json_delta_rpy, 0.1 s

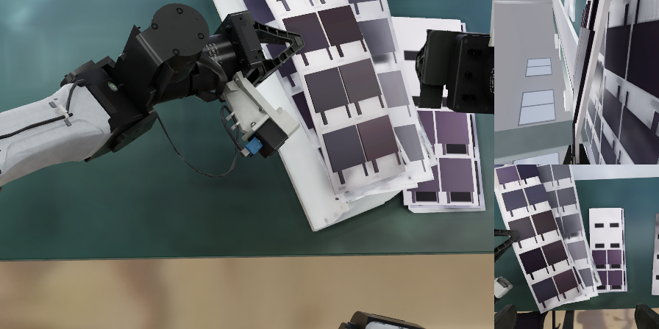R 270 -357 311, 46 -1 -89, -3 -100 0, 92. L 355 -229 145, 32 -93 -19, -6 18 -98, 3. Camera -11 -6 1021, 25 -18 -95, -4 -98 17

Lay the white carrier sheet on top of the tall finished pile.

{"left": {"position": {"x": 0.0, "y": 0.0, "z": 0.6}, "grip": 0.00}}
